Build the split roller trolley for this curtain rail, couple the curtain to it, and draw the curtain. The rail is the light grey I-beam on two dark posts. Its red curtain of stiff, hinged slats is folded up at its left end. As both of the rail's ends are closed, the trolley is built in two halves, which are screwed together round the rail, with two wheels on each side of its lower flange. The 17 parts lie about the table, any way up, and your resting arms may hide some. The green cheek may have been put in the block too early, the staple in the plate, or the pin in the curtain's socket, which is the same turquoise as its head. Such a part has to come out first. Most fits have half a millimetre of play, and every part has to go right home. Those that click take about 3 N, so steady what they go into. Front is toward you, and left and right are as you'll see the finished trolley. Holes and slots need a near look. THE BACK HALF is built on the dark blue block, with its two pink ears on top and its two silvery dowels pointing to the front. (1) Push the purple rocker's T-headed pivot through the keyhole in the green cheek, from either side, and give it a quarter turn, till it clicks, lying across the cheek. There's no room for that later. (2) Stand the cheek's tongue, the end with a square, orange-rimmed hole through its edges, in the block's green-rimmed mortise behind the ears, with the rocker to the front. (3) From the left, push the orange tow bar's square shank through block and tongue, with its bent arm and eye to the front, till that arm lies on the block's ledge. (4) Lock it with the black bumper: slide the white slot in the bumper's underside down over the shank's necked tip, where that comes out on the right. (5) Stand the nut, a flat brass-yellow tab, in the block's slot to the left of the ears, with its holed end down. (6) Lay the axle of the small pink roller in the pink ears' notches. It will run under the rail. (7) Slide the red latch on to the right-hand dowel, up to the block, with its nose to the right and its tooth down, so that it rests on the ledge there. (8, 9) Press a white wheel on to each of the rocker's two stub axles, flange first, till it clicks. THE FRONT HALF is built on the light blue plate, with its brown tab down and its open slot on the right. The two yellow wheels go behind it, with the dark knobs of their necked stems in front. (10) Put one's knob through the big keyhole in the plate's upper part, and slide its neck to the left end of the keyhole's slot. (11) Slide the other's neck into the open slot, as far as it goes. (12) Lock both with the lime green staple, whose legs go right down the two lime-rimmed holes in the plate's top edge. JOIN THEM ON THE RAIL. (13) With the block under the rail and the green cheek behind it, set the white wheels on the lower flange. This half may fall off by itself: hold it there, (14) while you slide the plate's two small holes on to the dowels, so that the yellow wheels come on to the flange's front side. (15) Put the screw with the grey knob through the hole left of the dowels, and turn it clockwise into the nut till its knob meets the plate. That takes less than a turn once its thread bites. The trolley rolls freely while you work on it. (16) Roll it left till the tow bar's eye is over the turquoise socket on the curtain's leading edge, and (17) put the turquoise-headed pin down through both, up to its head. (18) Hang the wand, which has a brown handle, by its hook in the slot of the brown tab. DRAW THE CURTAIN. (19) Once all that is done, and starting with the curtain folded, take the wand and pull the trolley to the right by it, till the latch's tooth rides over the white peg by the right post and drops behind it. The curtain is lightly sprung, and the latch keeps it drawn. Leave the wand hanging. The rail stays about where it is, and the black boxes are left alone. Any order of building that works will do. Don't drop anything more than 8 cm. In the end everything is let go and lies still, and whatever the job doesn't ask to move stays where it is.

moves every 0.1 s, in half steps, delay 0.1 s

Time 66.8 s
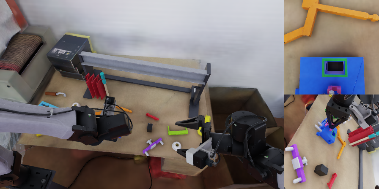C554 R528633302411536528491425566092 L468658323503584554599507484013

L507482495
L509482495
L509482495
L507484495
L503488494
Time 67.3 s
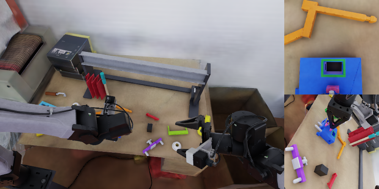C554 R528633302411536528491425566092 L469656323503585553599506484013

L501492494
L502492496
L504490499
L504490500
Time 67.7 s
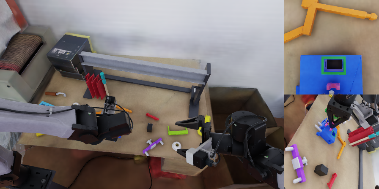C554 R528633302411536528491425566092 L469656322503585552599506484013

L504492500
L502496500
hold
hold
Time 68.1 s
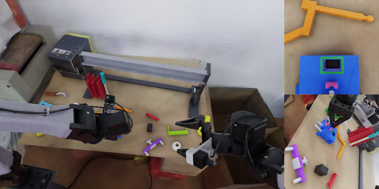C554 R528633302411536528491425566092 L469655322504585552599505484013

hold
L502504502
L501506504
L501508504
L501510506
L501510504
L501510504
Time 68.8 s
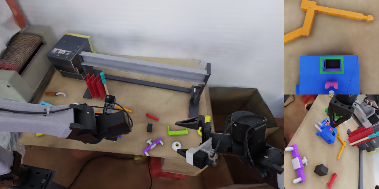C554 R528633302411536528491425566092 L469655322504585552598506483013

L500510504
L500510504
L500510504
L498510504
L498510502
L498510502
L496510500
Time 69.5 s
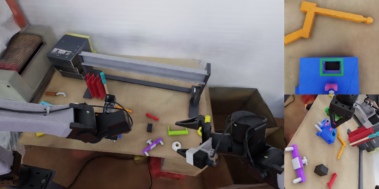C554 R528633302411536528491425566092 L470655323505585552599505483013

L494510499
L496510500
L498506500
L498506500
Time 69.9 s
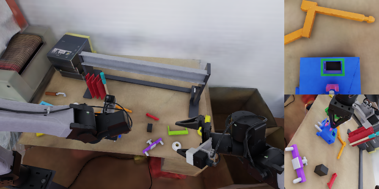C554 R528633302411536528491425566092 L469656323505585552599505484013

L498506500
L498504500
L498504500
hold
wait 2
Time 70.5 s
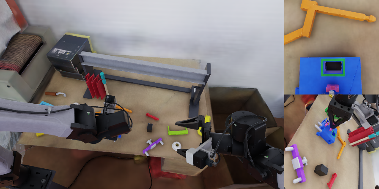C554 R528633302411536528491425566092 L469656323504585552598506483013

L500504500
L498508500500500504490
L498514500
L496518500499500506490
L498510500
L498506500
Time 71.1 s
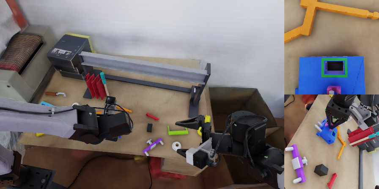C554 R528633302411536528491425566092 L469658323502586552598507483013

L500504500
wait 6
L500502500500500502514
L500502500500500502505
hold
L504496500
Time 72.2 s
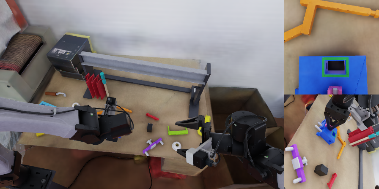C554 R528633302411536528491425566092 L468660323501586551598509483018

L506488503
L506488501
L506488501
L499480496
L493472489500498500500
L492460481
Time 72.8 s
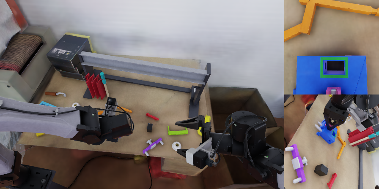C554 R528633302411536528491425566092 L468660323500586551598510483018

L489448476
L488442466498494498500
L485442462498490498500
L476450463489468495500
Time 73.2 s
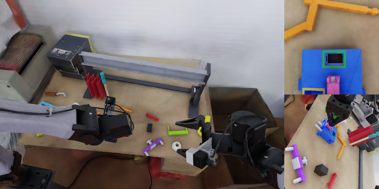C554 R528633302411536528491425566092 L468653319500586550599509485018

L466458464479446493500
L450464468473426487500
L435474470470416484500
L408486475468412484522
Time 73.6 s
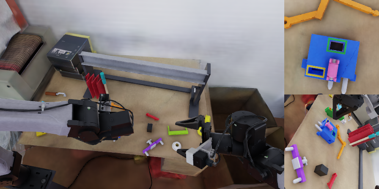C554 R528633302411536528491425566092 L466649316495591542599501510018

L398482479468410482522
L384482480470414478513
L368494476470416480500
L356504474468420482500
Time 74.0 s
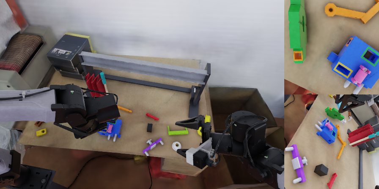C554 R528633302411536528491425566092 L449645317493597525583492555040

L358506474468422480500
L360510477470424478500
L364514475471428476500
L370518476473430474500
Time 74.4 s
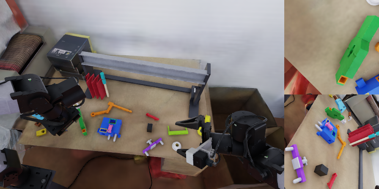C554 R528633302411536528491425566092 L426646319499599513550489586040

L378522477475434473500
L392524479478436469500
L401528482482436466500
L417530484484436464500
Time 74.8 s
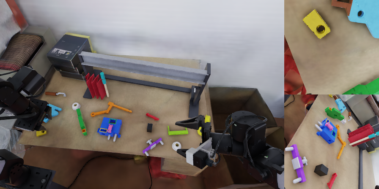C554 R528633302411536528491425566092 L407648320507599509511490599040

L431532487491434463500
L457528493496444467500
L472528499500452470500
L490530499499468478500
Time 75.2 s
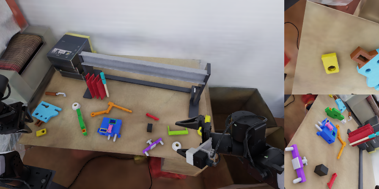C554 R528633302411536528491425566092 L394652319517598510472495596040

L497536494496478481500
L507530493496490487500
L509520493497496490500
L513510496501498492500
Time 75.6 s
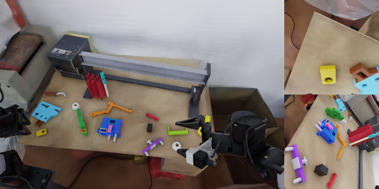C554 R528633302411536528491425566092 L392655319520597511463497593040

L513510494499498492500
L513510492499500492500
L513508492497500492500
L511506491499500494500
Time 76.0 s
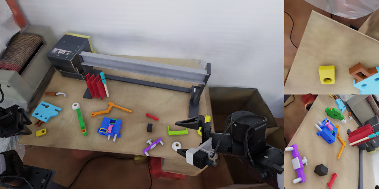C554 R528633302411536528491425566092 L393656319522597511463498593040

L507504495
L504502497
hold
hold
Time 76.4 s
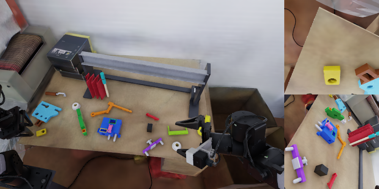C554 R528633302411536528491425566092 L394657318524597510463499593040

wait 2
L501518512504496502500
L505538525508494503500
L509548521506496501500
L510546515
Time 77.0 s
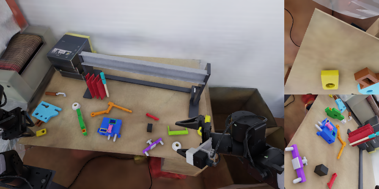C554 R528633302411536528491425566092 L394662319523596513462497593040

L509536509498498500500
L510528501496500500500
L508518501
L506512499
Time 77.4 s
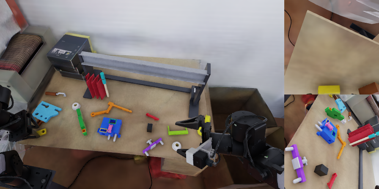C554 R528633302411536528491425566092 L395665320524596513462497593040

L504508499
L504506499
L504506497
L504506497
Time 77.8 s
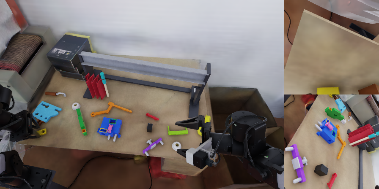C554 R528633302411536528491425566092 L396666320524596513462497593040

L502506496
L500504498
hold
hold
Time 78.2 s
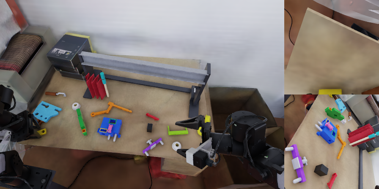C554 R528633302411536528491425566092 L396666320524596511462499592040

L500500500500500502470
L500500500500500500469
L498500500500500500483
L498500500500500502489
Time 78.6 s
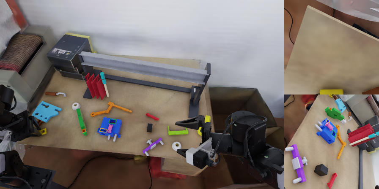C554 R528633302411536528491425566092 L396666320524596511462499593021

L498500500500500502489
L498500500500500500489
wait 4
R500496498483520488500 L501490492496500500490
R500490496467542476500 L504478486494500499490
R462472479465554472500 L500462486494502501490
R433462474471564470500 L495446491498506504490
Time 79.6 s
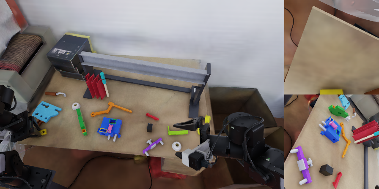C554 R520628296417545532491432573092 L397665319525597509462501593021

R427478473477560471500 L474432515512520520490
R441490491483560472500 L456428527524536535490
R461498505491548479500 L451428540534546551490
R469492504496530487500 L453428551541552561490
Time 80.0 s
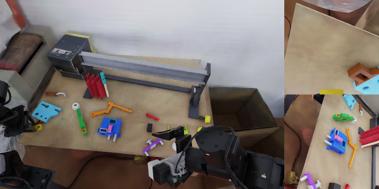C554 R507624288426556538493438578092 L393657323515597517473487596021

R487492508499520494500 L476430562544554566490
R496492514500516498500 L491430573548552566490
R502494516500514498500 L520430583554550565490
R502496514500510498500 L539428591561548562490
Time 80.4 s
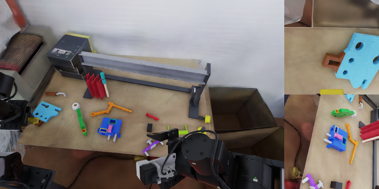C554 R505624288430558541496439579092 L396650330494593535517466593021

R501494512502510500500 L564432588563548560490
R499494512502508500500 L578436584566544556490
R499494510502506500500 L594446574564542556490
R499494508 L605452565564542554490
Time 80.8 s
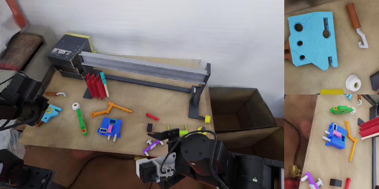C554 R505623289431558543498439579092 L413644338488578561558455568021

R500496504 L618458553564542554490
L626456542566544554490
L632454524566546552490
L634456510566548552490
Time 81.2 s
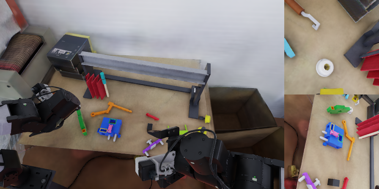C554 R505623289431558544499438579092 L432645340490562578584464540021

L628462490562548550490
L624466475561546546490
L602476454559546546490
L586486438555544545490
